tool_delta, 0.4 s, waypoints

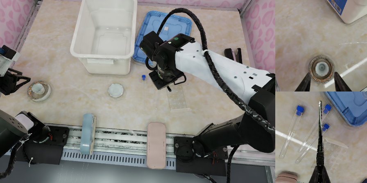R 107 598 310, 11 98 18, 87 -18 46, 8. L -418 569 313, 35 77 53, 84 -1 -54, 41. Camera 704, 0 91 41, 100 0 0

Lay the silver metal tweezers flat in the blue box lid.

R633550542510492558492 L500500500500500500499
